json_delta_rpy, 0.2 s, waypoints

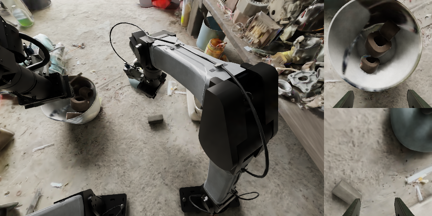R 384 -12 115, 19 4 -98, 82 -55 14, 44. L 320 278 197, 36 10 -93, 27 -96 0, 70. Camera 60 -10 557, 48 -8 -87, -8 -100 4

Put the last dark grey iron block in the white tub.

{"right": {"position": {"x": -51.6, "y": -3.0, "z": -1.4}, "rotation": {"roll": -2.0, "pitch": 6.1, "yaw": 25.3}, "grip": 0.49}, "left": {"position": {"x": 0.3, "y": -0.2, "z": -0.1}, "rotation": {"roll": 0.1, "pitch": 0.1, "yaw": 0.4}}}
